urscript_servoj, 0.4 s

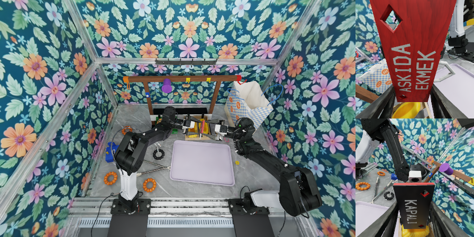R joints 15 76 44 36 -63 -28, 296 -67 305, 20 98 1, 83 -17 52, 60. L joints -28 109 71 37 72 32, 333 -54 251, -18 -98 -4, -84 18 -51, 60. Camera -127 72 901, 63 -1 -78, 0 -100 1
servoj([0.2701, 1.3259, 0.7673, 0.6286, -1.0942, -0.4941]) # right
rq_move(90) # right
servoj([-0.4934, 1.9080, 1.2477, 0.6539, 1.2529, 0.5664]) # left
rq_move(90) # left

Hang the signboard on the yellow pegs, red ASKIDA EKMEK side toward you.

servoj([0.2700, 1.3259, 0.7673, 0.6286, -1.0942, -0.4961]) # right
rq_move(98) # right
servoj([-0.4938, 1.9021, 1.2463, 0.6532, 1.2523, 0.5705]) # left
rq_move(102) # left
